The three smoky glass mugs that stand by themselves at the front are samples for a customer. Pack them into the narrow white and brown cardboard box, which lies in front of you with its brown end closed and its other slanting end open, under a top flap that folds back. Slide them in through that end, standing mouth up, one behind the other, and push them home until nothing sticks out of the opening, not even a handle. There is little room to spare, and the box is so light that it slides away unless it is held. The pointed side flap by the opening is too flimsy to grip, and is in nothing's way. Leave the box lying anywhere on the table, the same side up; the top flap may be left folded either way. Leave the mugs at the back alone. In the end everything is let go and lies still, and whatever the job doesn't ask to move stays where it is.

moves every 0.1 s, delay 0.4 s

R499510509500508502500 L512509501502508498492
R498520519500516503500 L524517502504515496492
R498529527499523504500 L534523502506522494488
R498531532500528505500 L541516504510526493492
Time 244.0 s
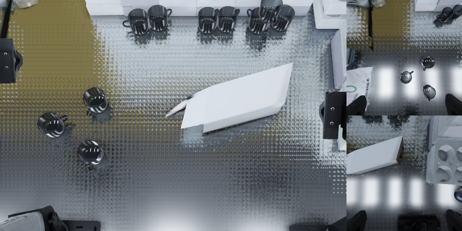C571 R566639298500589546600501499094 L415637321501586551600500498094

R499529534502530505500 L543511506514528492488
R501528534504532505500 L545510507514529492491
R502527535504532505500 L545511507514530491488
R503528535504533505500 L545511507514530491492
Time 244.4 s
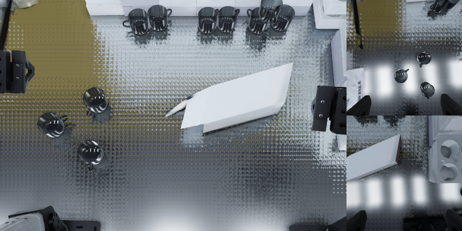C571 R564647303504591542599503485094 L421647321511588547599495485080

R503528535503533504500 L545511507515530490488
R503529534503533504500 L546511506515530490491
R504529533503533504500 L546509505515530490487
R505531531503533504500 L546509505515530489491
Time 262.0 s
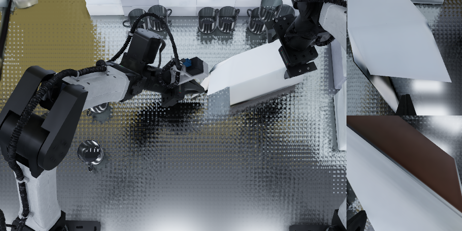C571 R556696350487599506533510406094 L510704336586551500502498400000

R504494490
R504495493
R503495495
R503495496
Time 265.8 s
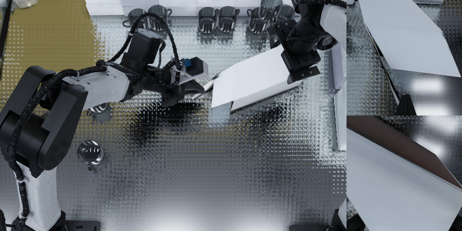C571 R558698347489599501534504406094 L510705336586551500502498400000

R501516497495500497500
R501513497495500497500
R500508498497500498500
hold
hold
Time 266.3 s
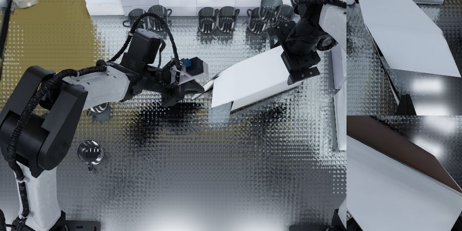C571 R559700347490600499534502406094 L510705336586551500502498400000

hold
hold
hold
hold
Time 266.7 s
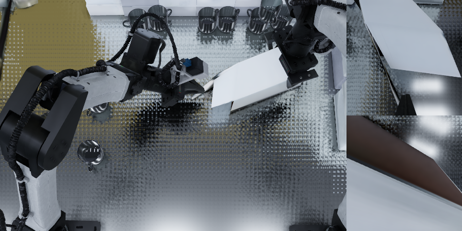C571 R559702346492600496534499406094 L510705336586551500502498400000

R500499500500501500495 L509499498500499500505
R500500500500501500495 L517499496500498500500
R500500500500501500490 L524497495
R500500499500500500490 L526497497500497501500
R500500499500500500490 L518490502501496502500
R500500500500500500495 L511481509502495502500
R499500500500500501495 L509469513503495502500
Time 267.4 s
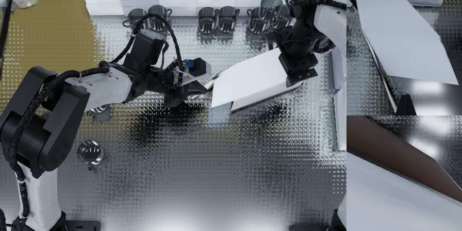C571 R559702347492600496534499406087 L514704333587549498500497400000

R499500500500500501495 L511458513503496503500
R499500500500500501505 L518449513504496504500
L525441513506497505500
R498500499 L534443511507498505500
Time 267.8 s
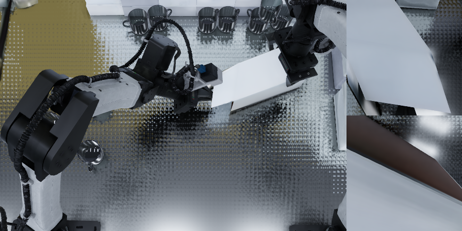C571 R559702347493600496534499406087 L517704331586551497501494400000

R498500500 L533454507506498507500
L524471505503496509500
L511484505501495508500
L507497506500495508500
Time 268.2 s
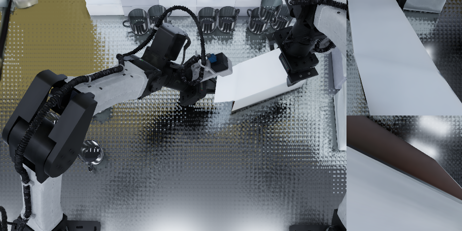C571 R559702347494600496534499406087 L525695334583555497500495400000

L506506506499495508500
L509507507500496508500
L510505506500496507500
L509503506501496506500
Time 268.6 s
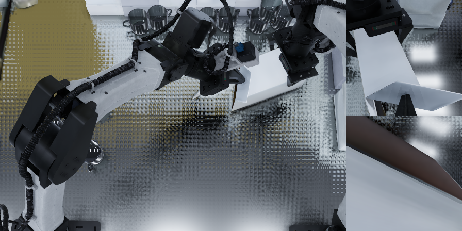C571 R559702347494600496534499406087 L532687334581558499500498400000

L508501506501496505500
L508501506502496505500
L508501507502496505500
L505500507502496505500
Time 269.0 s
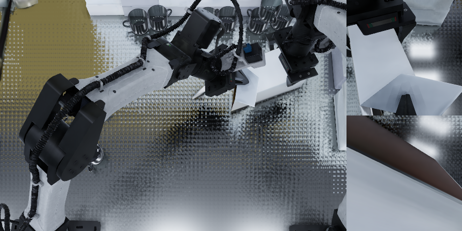C571 R559702347493600496534499406087 L535690334579562498500497400000

L503499507501496504500
L500498507501496504500
L500498507501496503500
L500498507502496503500
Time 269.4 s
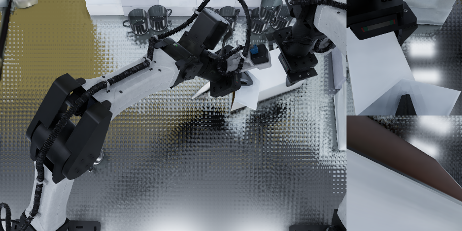C571 R559702346492600496534499406087 L537691334578563498500497400000

L500498507502496503500
L500497506502497502500
L501498504
L500499502
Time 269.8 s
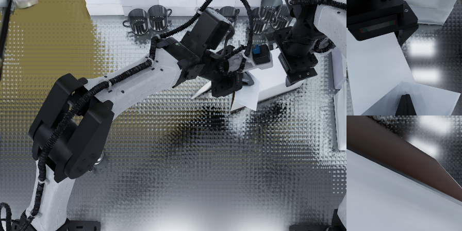C571 R559702346492600496534499406087 L537691334577564499501497400000

hold
hold
hold
hold
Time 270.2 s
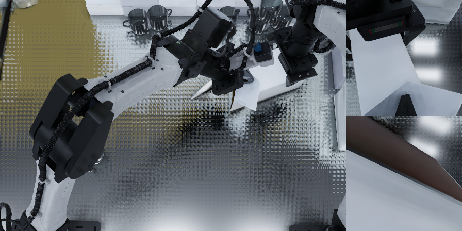C571 R559702346492600496534499406087 L537691336576565502504498400000

L489492494500499500514
L476485489500498500506
L465478485499497500500
L470472487
L467473490502494498509
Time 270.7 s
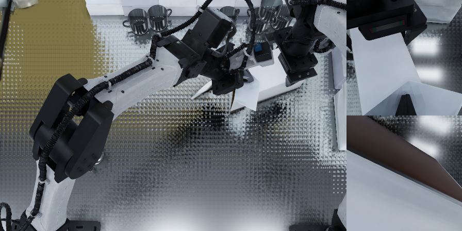C571 R559702346492600496534499406087 L537691336575566502504498400005

L461483489502490499509
L453492484501486500505
L465489493503488499500
L467484497505487497511
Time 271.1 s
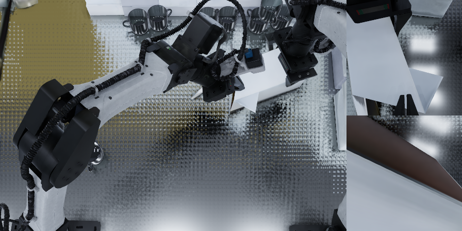C571 R559702346492600496534499406087 L530688331574567502506496400007

L466484498506486497511
L457489492505484498505
L467487497505487497500
L468488498505487497510
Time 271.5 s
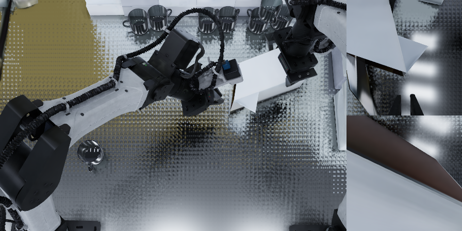C571 R559702346492600496534499406087 L518691324571571507516493402017

L465490497505486497510
L457494491504484499506
L466491495505487498500
L467490496506487498510
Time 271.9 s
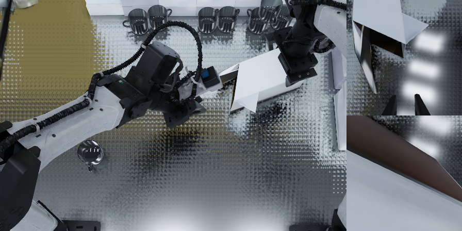C571 R559702346492600496534499406087 L507691320568572515528493404026

L464494495505486498510
L456497490504484499505
L465495494504487499500
L465496494504487499511
